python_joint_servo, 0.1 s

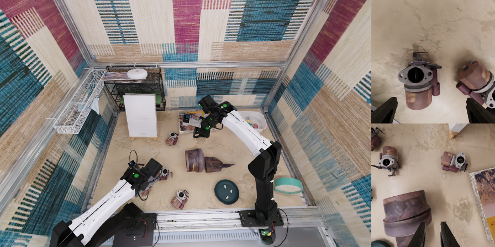R joints 33 117 124 -74 -20 -41, 359 0 219, 9 49 -86, 98 -20 -1, 18. L joints -36 52 37 -64 -21 -72, 162 265 94, 34 20 -92, 61 -79 6, 86. Camera -111 54 895, 63 -1 -78, -3 -100 -1
right.servo_j([0.580, 2.043, 2.156, -1.292, -0.357, -0.719])
right.gripper.move(0.018)
left.servo_j([-0.622, 0.902, 0.652, -1.121, -0.364, -1.261])
left.gripper.move(0.086)

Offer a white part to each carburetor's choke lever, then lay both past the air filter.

right.servo_j([0.558, 1.562, 1.665, -1.240, -0.228, -0.449])
right.gripper.move(0.017)
left.servo_j([-0.625, 0.900, 0.622, -1.158, -0.411, -1.265])
